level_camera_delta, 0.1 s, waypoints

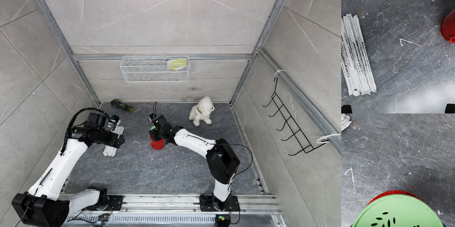R -92 735 480, -41 72 56, 82 1 58, 66. L -304 677 394, 16 89 43, 94 0 -34, 94. Camera 886, 0 76 65, 100 1 0

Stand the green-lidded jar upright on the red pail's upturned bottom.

R506499498500500499490 L500500500499499500501
